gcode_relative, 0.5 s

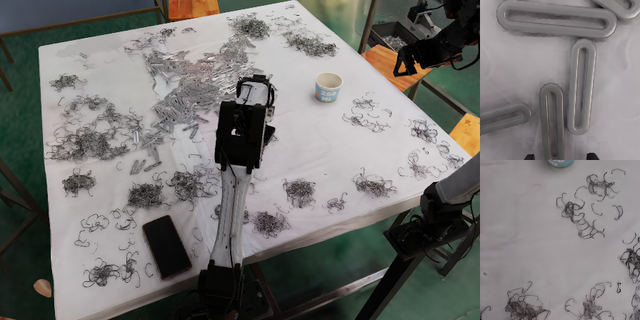R 276 -325 323, 50 -1 -86, 0 -100 1, 95. L 423 23 24, 7 -8 -99, -74 -67 0, 33. Camera -293 356 847, 62 -25 -74, -36 -93 0

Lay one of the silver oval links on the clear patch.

T2 G91 G1 X-1.3 Y0.5 Z-9.2 A0.1 B0.2 C0.0 S32.9
